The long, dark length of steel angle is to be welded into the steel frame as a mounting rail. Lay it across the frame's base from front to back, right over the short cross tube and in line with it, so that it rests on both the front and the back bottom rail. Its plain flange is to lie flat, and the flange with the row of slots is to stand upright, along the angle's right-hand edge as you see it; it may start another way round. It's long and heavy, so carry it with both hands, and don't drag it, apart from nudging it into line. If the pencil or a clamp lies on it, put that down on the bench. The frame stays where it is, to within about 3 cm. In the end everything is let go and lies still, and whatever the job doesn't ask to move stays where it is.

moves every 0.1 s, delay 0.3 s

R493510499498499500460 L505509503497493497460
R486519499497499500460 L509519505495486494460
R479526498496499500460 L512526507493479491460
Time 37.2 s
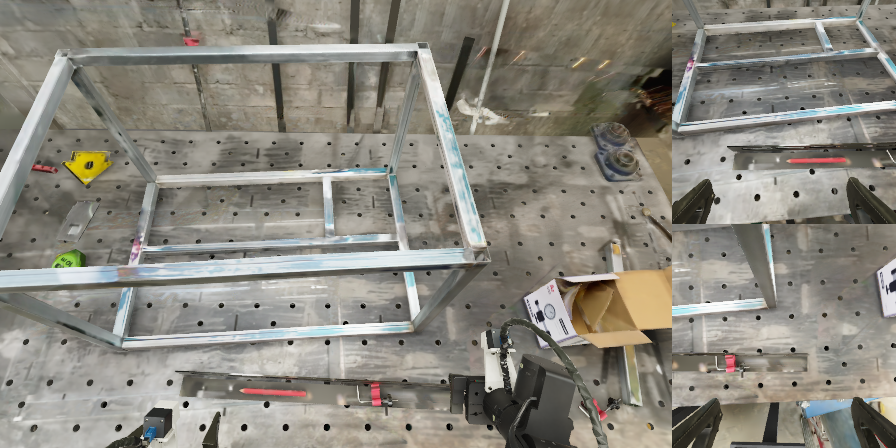C561 R567679268501587549600500497093 L441679253504554584600501494093

R478524497497500499478 L500525507493469491469
R481521498499501499487 L491523509494461491477
R482521499499502498500 L487523509494459491492
R483523499499502499500 L488525510494458491500
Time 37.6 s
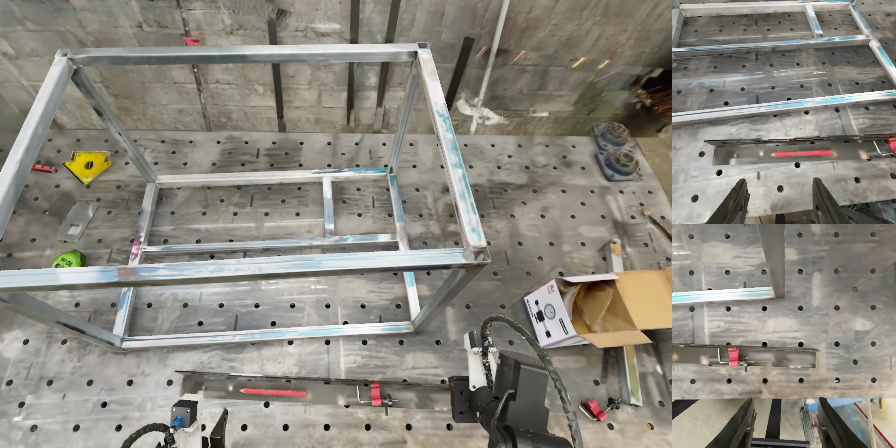C561 R560688267498590543600501501035 L450688254507562578600494495031

R482523500498502499500 L491526509494460491500
R483523500498502499500 L494527507494462491500
R482522500499502499500 L496528505494464491500
R482524500498502499500 L498529503493466491500
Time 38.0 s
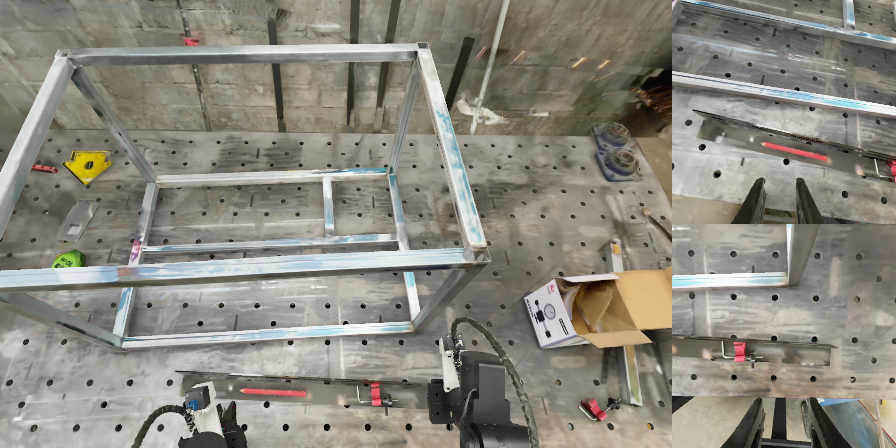C561 R553697266498593538600500503033 L453696258491570571596487525023

R482525499498502499500 L500529502493468491500
R483524500498502499500 L502530501493469491500
R483526501498502499500 L503529501493470491500
R483527501497502499500 L503529500492471492500
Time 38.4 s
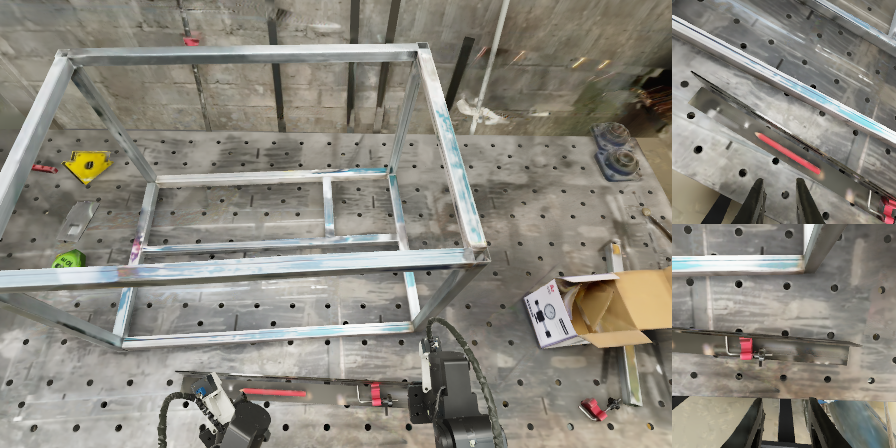C561 R546706266499594534600500505033 L456705261479578559583482553023

R482529501497501499500 L504529500492471492500
R482530501496501499500 L507527500492472491500
R483530501496501499500 L510526501493473490500
R483530502496501499500 L512524503494474489500
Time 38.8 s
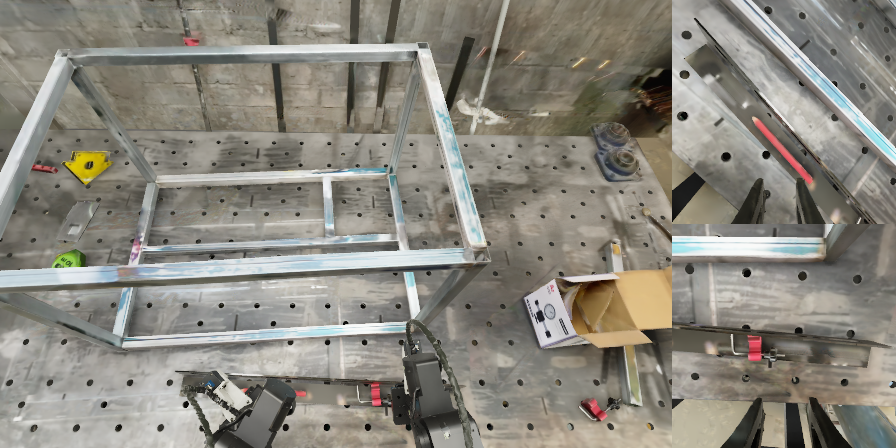C561 R540715265499596530600499507033 L459716264471585544563482575023

R483531501496501498500 L512524503494474489500
R489521501 L508514502495481492500
R491519501 L507513501495482493500
R493517501499502499500 L505511501495483493500
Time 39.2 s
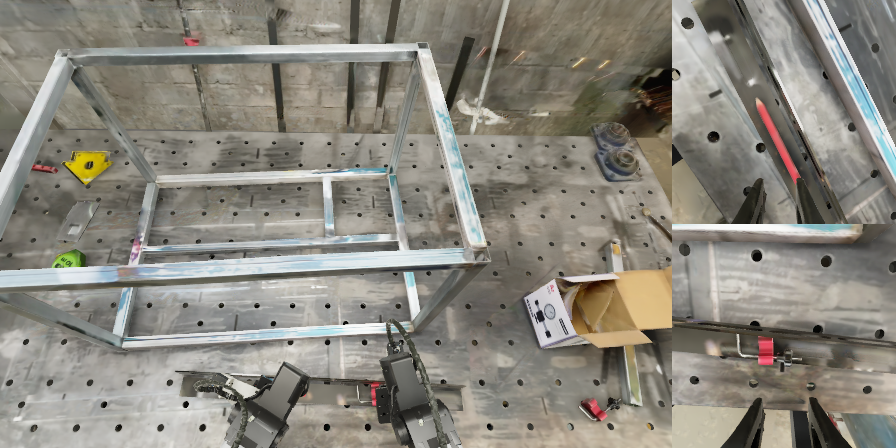C561 R534725264499597524600499508033 L463726266470591529542485590023

R492519500 L504514500494483494500
R495515499497501499500 L502510498495487496500
R497513499 L501507497496489497500
R498511499498501499500 L500505497496490497500
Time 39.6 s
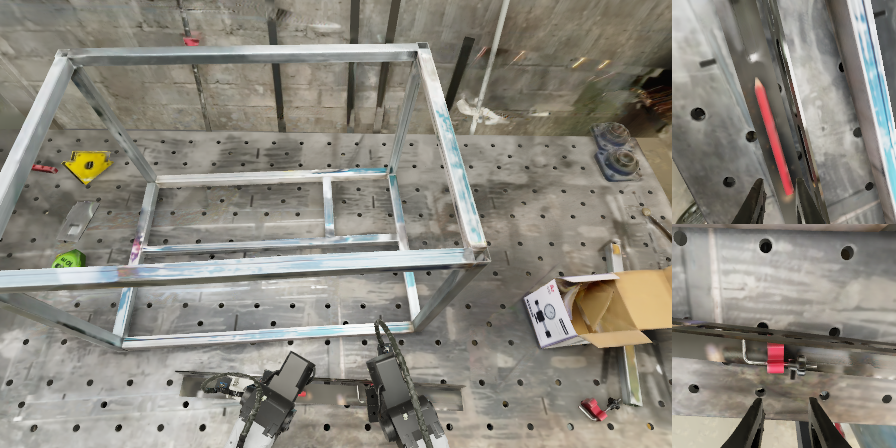C561 R531731265499597523600499508033 L465732267473594521526486596023

R497513498497500498500 L499506497495490498500
R497513497497500498500 L498507497495491498500
R498512497497500499500 L498506497495492498500
R499511496 L498505497495492498500
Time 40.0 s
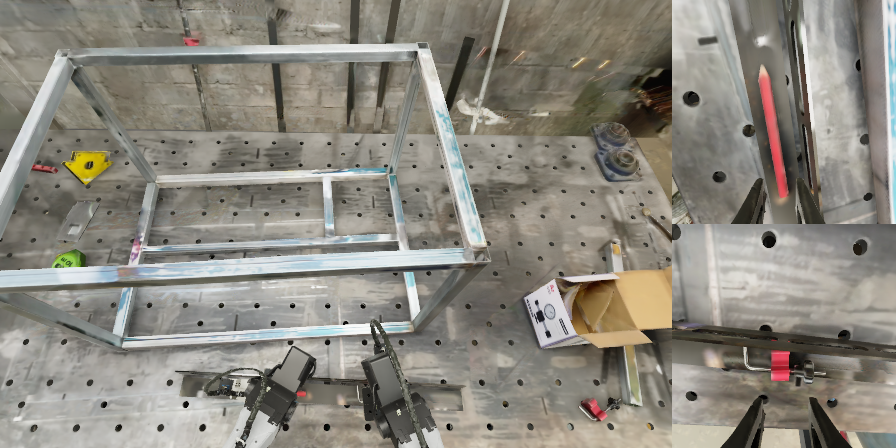C561 R530734265499598522600499508033 L466735267476596516516488598023

R498511497 L498506496495492499500
R498509497 L498504495495494500500
R499507497 L497500496496496500500
R500504496 L496498495496497501500
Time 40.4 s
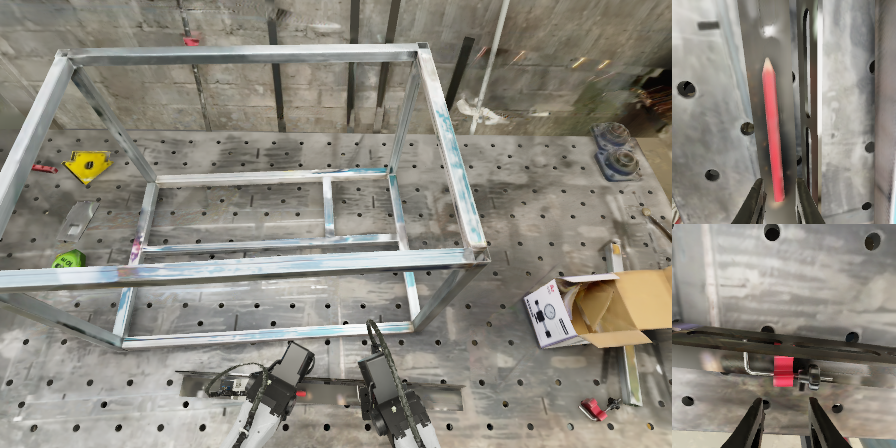C561 R529737265499598521600499508033 L467737268478597513509489599023

R500504496497500499500 L495498495497498501500
R500503495497500498500 L496497495497498502500
R500503495497500498500 L495497495496498502500
R501502496 L495498495496499502500
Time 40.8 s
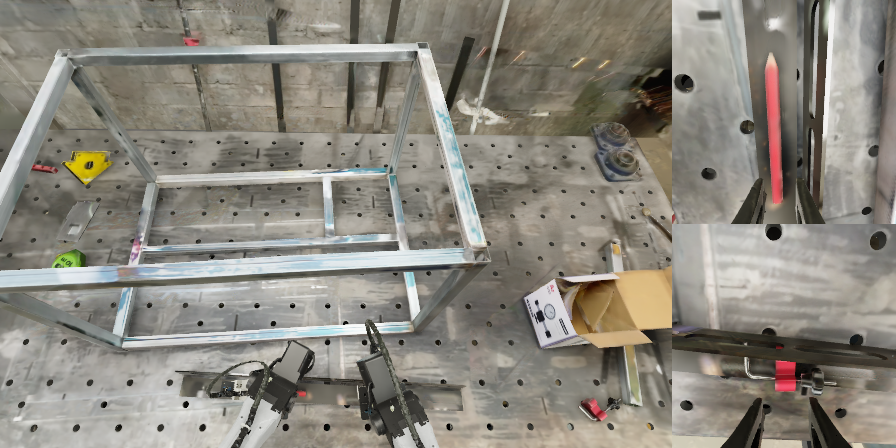C561 R529738265499598521600499508033 L467738268479597512507490599023

R502501497 L495499494496499502500
R502500498 L496501493497500502500
R502500499 L498500495
L499500498
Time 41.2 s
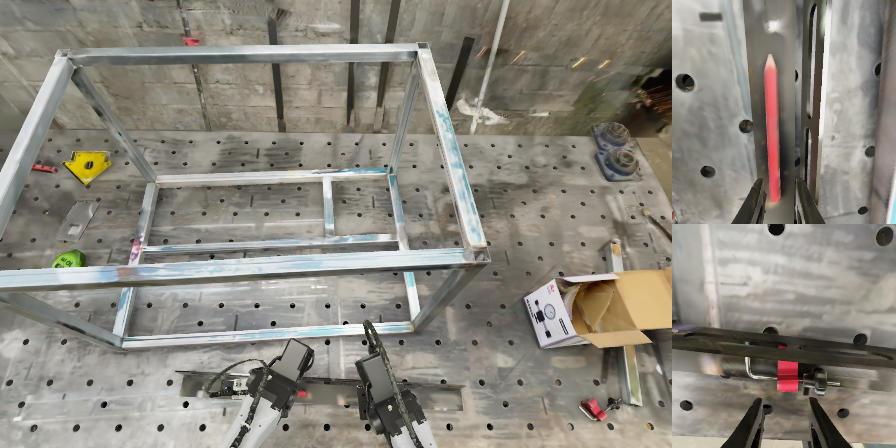C561 R528739265499598520600499509033 L467737268478597510506491599023

hold
R500498501
R500498502
R500498502
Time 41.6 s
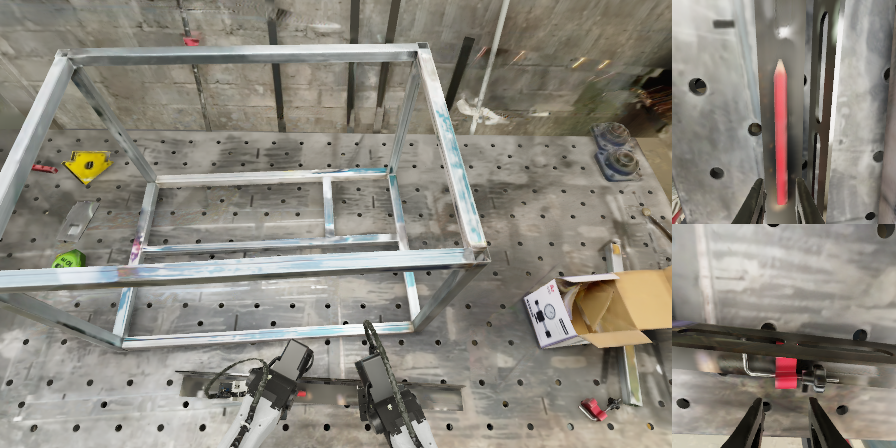C561 R529739264500598518600498508033 L466737267477597508505493600023

R499498502
R499498502
R499498502
hold
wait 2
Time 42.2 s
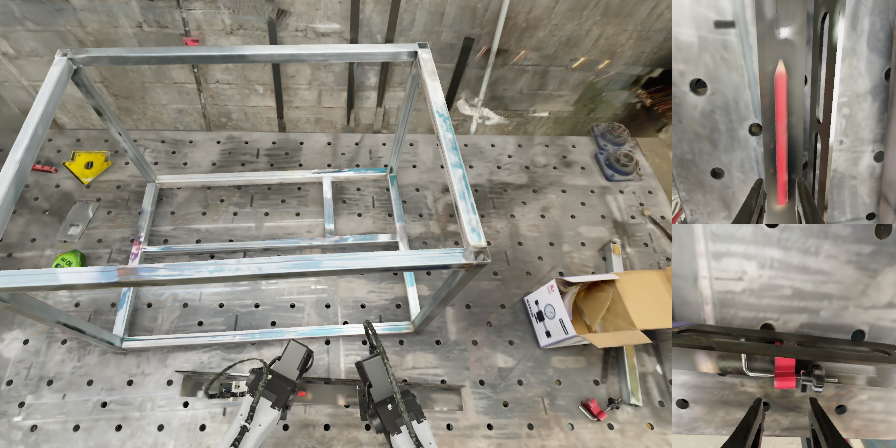C561 R529739264501598519600498508033 L466737267477597508505493600023

hold
R500510503 L499512501
R500517506500501501500 L498521502
R500522508 L497527501
R501518505 L498520501
R501517503 L499516503
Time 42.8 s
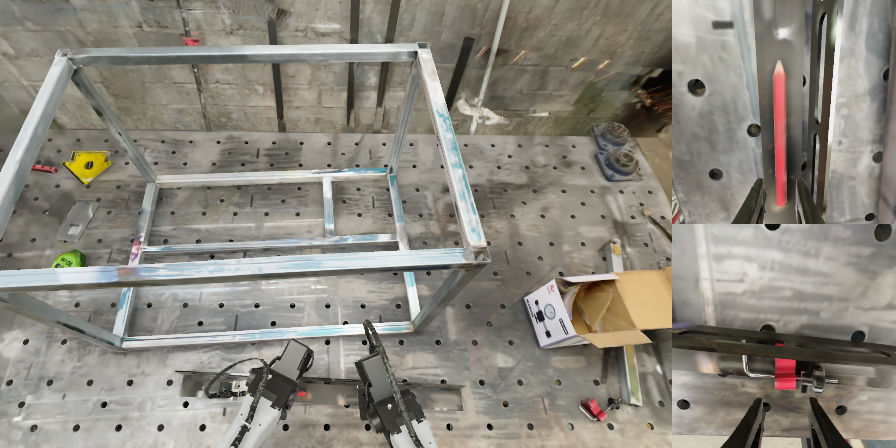C561 R528740265501598518600498508033 L466739267477597508506493600023

R502516503 L499514504
R502518502 L498516502
R503517501 L498516501
R503515501 L498514501
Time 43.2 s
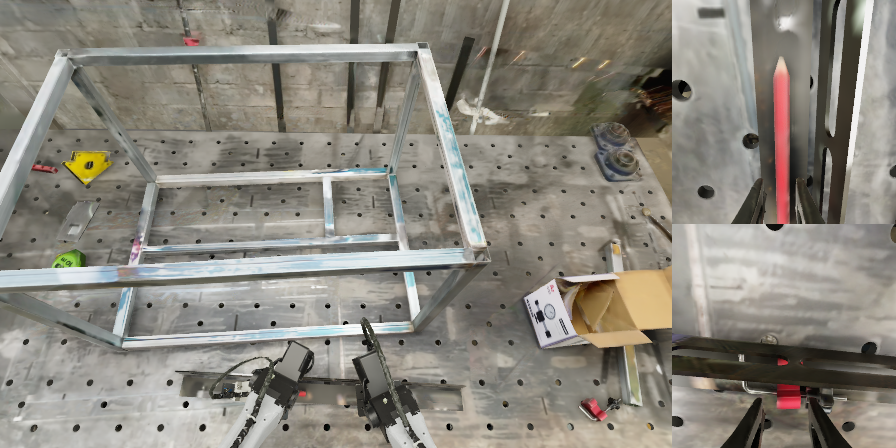C561 R528744267501598519600498508033 L466745267477597509505493600023

R503514501 L498513501
R503514501 L498512500
R503515500 L498512500
R503512499 L497509500
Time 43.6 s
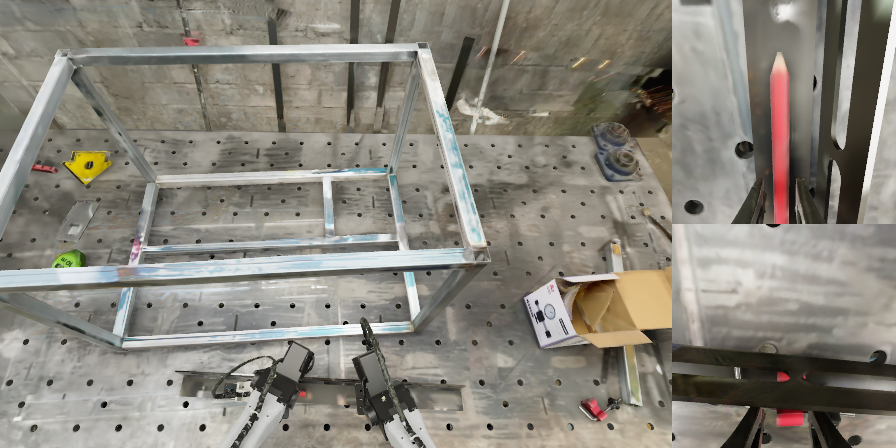C561 R528747268501598519600498508033 L466749268477597509505492600023

R503509498 L497507499
R503507498 L497505499
R503506497 L497504498
R503507497 L497504497
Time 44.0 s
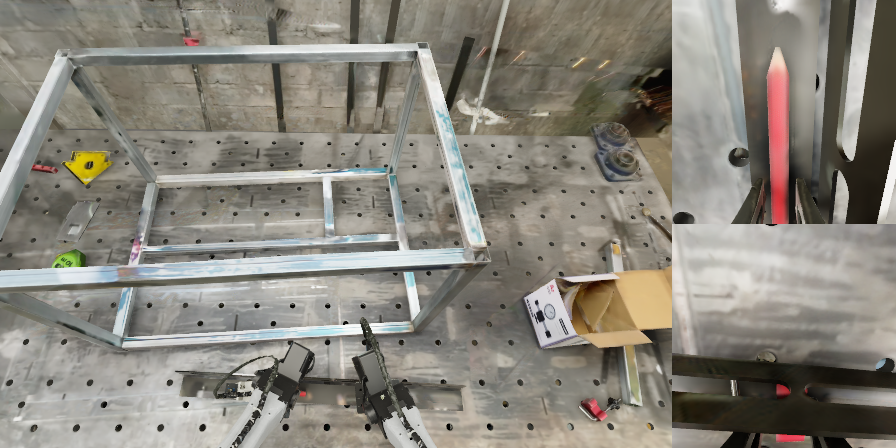C561 R528749268501598519600498507033 L466751268477597509505492600023

R503507497 L497504497
R502505497 L497503497
R501503498 L498502499
hold
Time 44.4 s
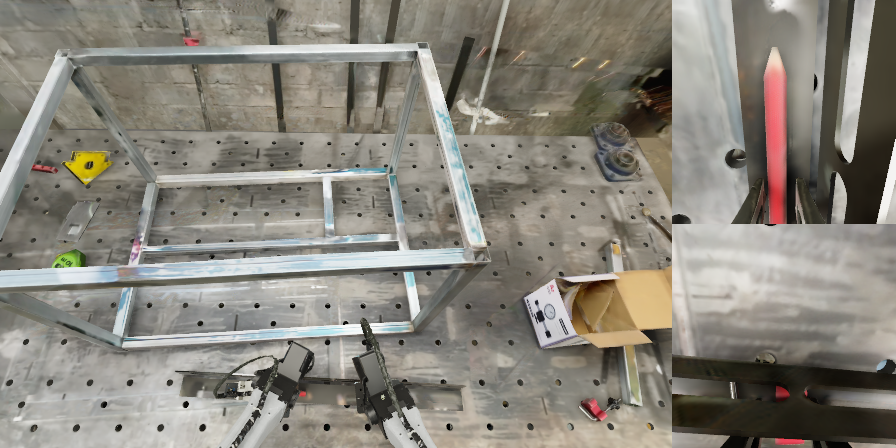C561 R528750268501598519600498507033 L466751268477597509505492600023

hold
hold
hold
hold
